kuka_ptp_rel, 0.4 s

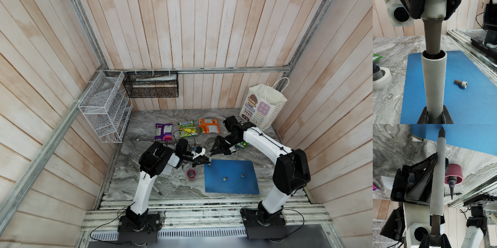R joints 20 99 79 -58 -40 104, 293 -81 169, -9 66 -74, -98 -18 -4, 13. L joints -32 132 60 54 72 17, 292 -69 70, -26 -96 -10, -96 26 2, 13. Camera -117 61 905, 64 -1 -76, -3 -100 -2

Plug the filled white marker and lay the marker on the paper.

R: PTP_REL {A1 0.01, A2 0.25, A3 -0.59, A4 0.86, A5 -0.01, A6 0.01}
R: GRIP(0.0)
L: GRIP(0.0)
